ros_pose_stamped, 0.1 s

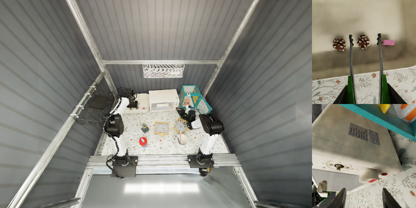R 447 -183 96, 86 47 -21, 2 -44 -90, 53. L 462 272 148, 38 -2 -92, -6 -100 0, 48. Camera -115 49 882, 63 0 -77, -1 -100 -1
right_pose: {position: {x: 0.4468, y: -0.1827, z: 0.0961}, orientation: {x: -0.735, y: 0.253, z: -0.421, w: 0.467}}
right_gripper: {position: 0.0533}
left_pose: {position: {x: 0.4625, y: 0.2719, z: 0.1478}, orientation: {x: 0.980, y: -0.029, z: 0.196, w: 0.006}}
left_gripper: {position: 0.0481}

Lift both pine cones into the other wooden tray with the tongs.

right_pose: {position: {x: 0.4468, y: -0.1827, z: 0.0960}, orientation: {x: -0.736, y: 0.253, z: -0.421, w: 0.466}}
right_gripper: {position: 0.0543}
left_pose: {position: {x: 0.4631, y: 0.2767, z: 0.1416}, orientation: {x: 0.991, y: -0.030, z: 0.131, w: 0.003}}
left_gripper: {position: 0.0467}
